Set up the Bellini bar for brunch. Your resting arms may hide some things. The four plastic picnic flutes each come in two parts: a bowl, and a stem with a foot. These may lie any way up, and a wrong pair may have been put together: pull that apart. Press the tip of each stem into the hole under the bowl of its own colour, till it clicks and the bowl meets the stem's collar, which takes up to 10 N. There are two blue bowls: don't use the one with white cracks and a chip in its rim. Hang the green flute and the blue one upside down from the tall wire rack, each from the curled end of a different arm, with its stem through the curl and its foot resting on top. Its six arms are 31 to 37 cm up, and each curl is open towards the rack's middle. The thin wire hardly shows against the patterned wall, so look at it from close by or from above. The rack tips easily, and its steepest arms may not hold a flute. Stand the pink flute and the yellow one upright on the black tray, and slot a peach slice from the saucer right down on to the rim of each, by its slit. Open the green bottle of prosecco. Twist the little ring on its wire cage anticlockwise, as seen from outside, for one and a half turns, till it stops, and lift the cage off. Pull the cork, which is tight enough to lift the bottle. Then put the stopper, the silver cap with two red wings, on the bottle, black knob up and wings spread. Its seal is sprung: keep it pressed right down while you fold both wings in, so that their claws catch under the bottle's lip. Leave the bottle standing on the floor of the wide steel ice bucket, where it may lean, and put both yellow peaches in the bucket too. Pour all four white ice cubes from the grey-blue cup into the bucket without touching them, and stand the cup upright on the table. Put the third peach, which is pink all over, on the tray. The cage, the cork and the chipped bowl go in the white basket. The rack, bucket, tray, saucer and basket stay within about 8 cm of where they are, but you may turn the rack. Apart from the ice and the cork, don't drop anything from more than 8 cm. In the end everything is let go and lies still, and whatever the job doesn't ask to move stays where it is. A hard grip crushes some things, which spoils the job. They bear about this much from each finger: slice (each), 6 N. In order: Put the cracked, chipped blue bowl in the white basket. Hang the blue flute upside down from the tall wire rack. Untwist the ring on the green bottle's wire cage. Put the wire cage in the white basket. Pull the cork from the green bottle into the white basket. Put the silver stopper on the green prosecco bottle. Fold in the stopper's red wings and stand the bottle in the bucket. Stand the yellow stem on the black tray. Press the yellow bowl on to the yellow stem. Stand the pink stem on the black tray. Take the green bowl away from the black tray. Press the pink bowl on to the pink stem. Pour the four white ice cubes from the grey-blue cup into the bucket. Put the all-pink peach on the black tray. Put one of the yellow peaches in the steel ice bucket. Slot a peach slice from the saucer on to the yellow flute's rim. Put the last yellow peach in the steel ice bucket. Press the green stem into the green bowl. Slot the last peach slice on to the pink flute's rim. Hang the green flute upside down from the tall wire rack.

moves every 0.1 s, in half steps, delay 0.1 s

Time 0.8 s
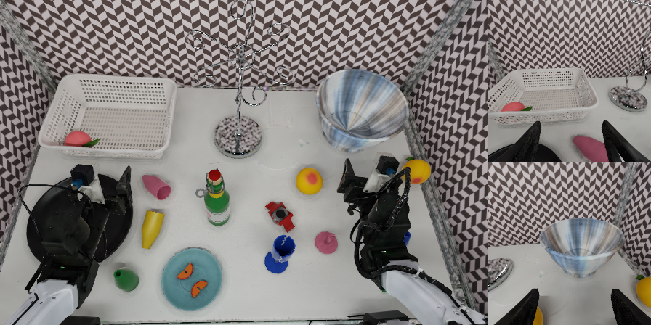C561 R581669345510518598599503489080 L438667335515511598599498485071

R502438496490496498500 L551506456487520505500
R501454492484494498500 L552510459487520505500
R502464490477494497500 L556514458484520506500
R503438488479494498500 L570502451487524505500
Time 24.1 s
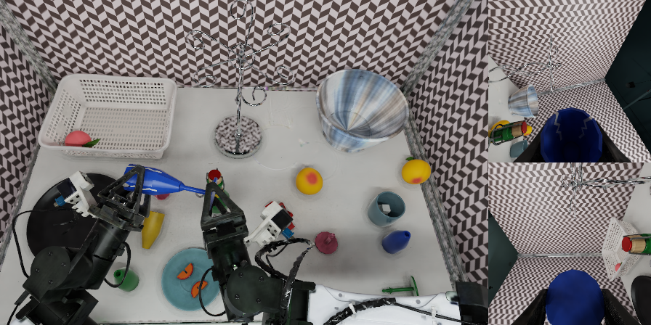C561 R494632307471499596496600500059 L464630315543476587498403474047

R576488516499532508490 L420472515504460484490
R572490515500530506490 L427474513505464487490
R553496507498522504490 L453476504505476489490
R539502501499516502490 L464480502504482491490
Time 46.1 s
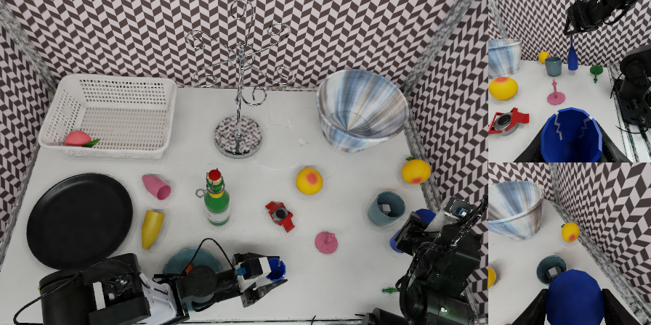C561 R608668308543550575587498452059 L530686285596509528528500404047

R501478509507498499490
R501476509507498499490
R502476512507498499490
R502476512507500499490
R502476512507500499490
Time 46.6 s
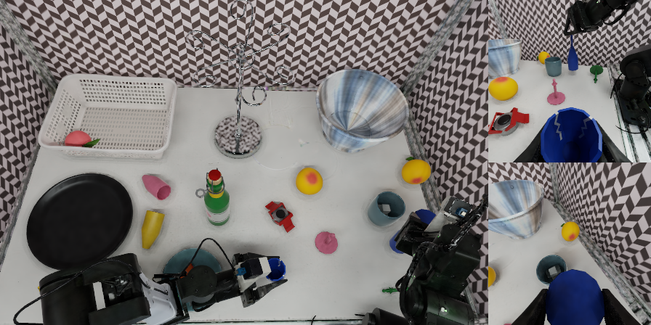C561 R607669308543550575587498452059 L530686285596509528528500404047

R501474509508498497490
R503472508508500497490
R503472508508500497490
R502442510510500498490 L472462499497498507490
R502412510510500498490 L443422496495494513490
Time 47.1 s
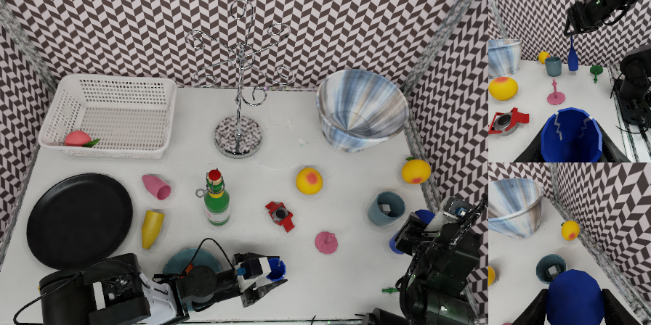C561 R607669308543551575587498452059 L530686285595511528528500404047

R476380501510500498490 L418388494495492517490
R446374490508500497490 L405388495493490523490
R414392484504492500490 L396442505484486539490
R410412478499494502490 L394482515479482552490
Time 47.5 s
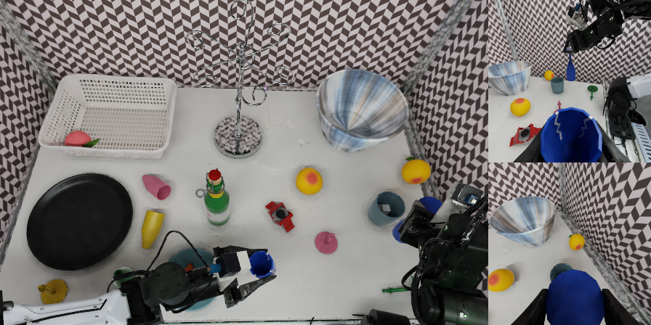C561 R597649309535546582592499461059 L517655283595504530530500405047

R432442481497498501490 L400508521477478551490
R448458489496502500490 L403520525478476547490
R461464495498502499490 L409526527478476543490
R477468497 L429530520483480536490
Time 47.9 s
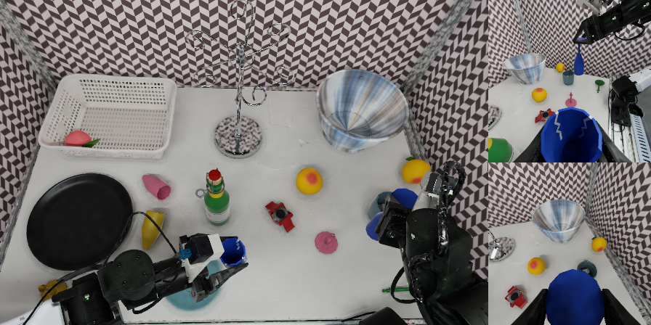C561 R582641308525549583596498472059 L504649287590521539540499408047

R466464508506498502490 L425514523484478528490
R458464517506492502490 L420504525486474522490
R439458527506484502490 L407490535490468520490
R451464525506488502490 L427488524492476514490
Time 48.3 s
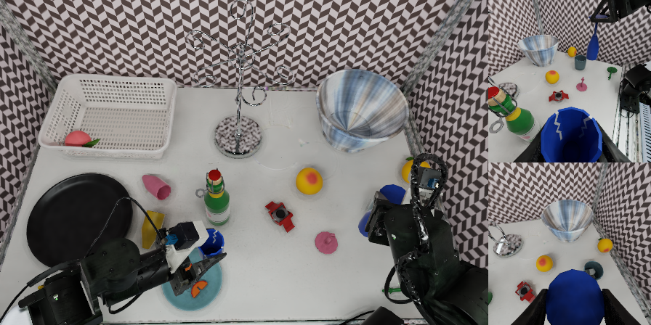C561 R574637309519550585598497480059 L493649291582532547550499414047

R446464532507486503490 L429494525492476514490
R441462538508484506490 L428500527489472515490
R425452549510476508490 L419496533489468515490
R437458541508480508490 L437494521492476510490
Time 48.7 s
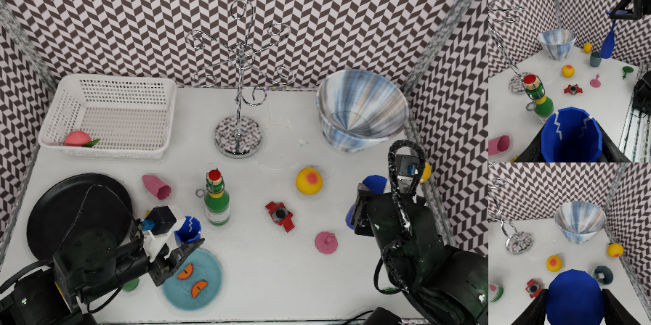C561 R566635314513550585599496487059 L483646296573538557562499421047

R433460546508476508490 L438496524492474510490
R429460551508472508490 L438498524492474510490
R419456559510468508490 L428492533492468510490
R434456549511474509490 L442490524495474507490
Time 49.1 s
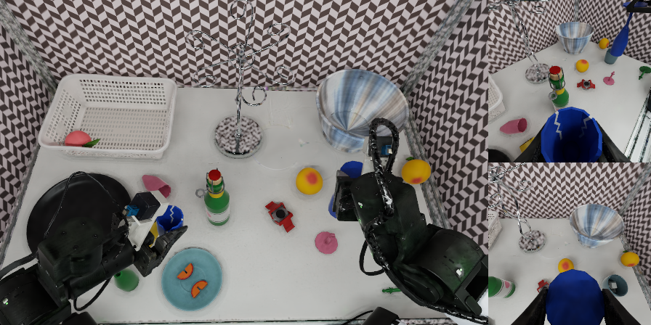C561 R556634320503552585600496499059 L475645301564542565572498430047

R435456553511474509490 L447496528492474508490
R432452559510472508490 L447502534490472509490
R425448571511468511490 L438500546488466508490
R438456556511472509490 L449498533493474506490
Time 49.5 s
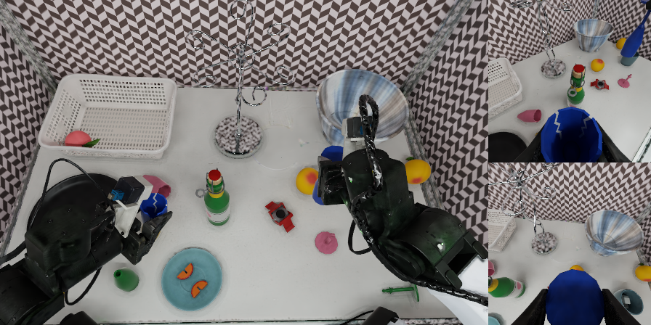C561 R548631328493553585599497511059 L467644307553547571581499441047

R438456555511470509490 L450498536493474506490
R434450559511468509490 L447498543491472505490
R426442573511466509490 L438496556489466506490
R439452559511472509490 L453498541491476505490
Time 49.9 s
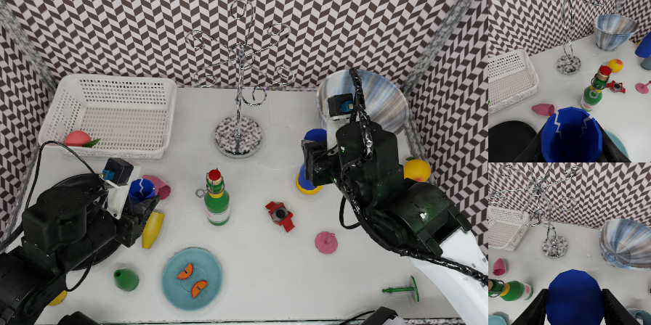C561 R540629337481553583597499523059 L461644315541551575588499453047

R440456555510470508490 L456500544491478505490
R441452558510468508490 L454504553490476504490
R436444571511466509490 L448496567491472505490
R444456557510472508490 L461494553494478504490
